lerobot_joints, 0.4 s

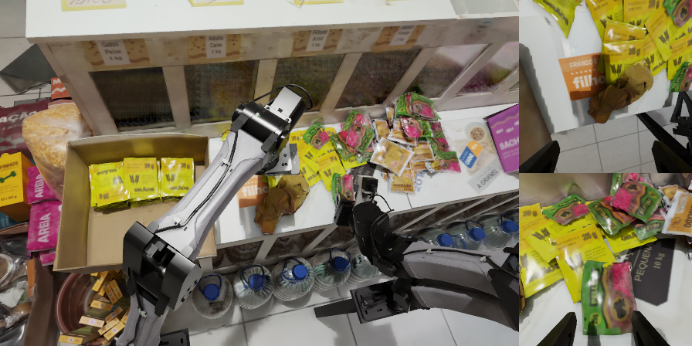R joints 28 69 6 28 35 24, 274 -266 47, 85 -18 -49, -23 -97 -4, 52. L joints -45 120 126 -78 2 -39, 323 -23 192, 18 -22 -96, -14 -97 19, 88. Camera 19 134 815, 42 -19 -89, -21 -97 11
{"right_j1.pos": 28.3, "right_j2.pos": 69.3, "right_j3.pos": 6.0, "right_j4.pos": 28.3, "right_j5.pos": 35.2, "right_j6.pos": 24.2, "right_grip.pos": 57, "left_j1.pos": -45.2, "left_j2.pos": 120.3, "left_j3.pos": 125.6, "left_j4.pos": -78.4, "left_j5.pos": 2.3, "left_j6.pos": -38.5, "left_grip.pos": 96}

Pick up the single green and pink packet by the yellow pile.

{"right_j1.pos": 28.8, "right_j2.pos": 68.7, "right_j3.pos": 6.0, "right_j4.pos": 28.9, "right_j5.pos": 37.1, "right_j6.pos": 24.9, "right_grip.pos": 56, "left_j1.pos": -45.3, "left_j2.pos": 121.1, "left_j3.pos": 126.9, "left_j4.pos": -82.0, "left_j5.pos": 3.0, "left_j6.pos": -37.8, "left_grip.pos": 97}
